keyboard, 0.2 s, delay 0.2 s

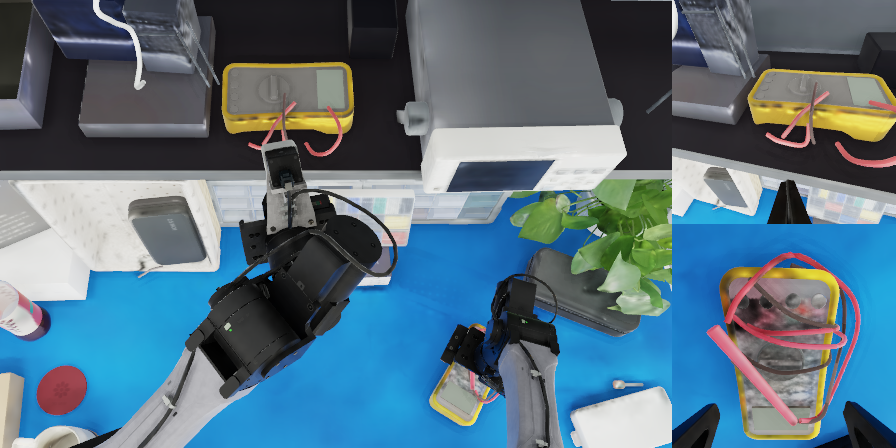R 287 1004 204, 2 100 3, 85 0 -53, 92. L -46 592 334, -24 26 94, 97 2 24, 0. Camera 1082, 4 90 43, 100 -4 0

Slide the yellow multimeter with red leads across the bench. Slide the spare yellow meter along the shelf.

R> f14 s1 i1 L> a7 f1 w23 q1
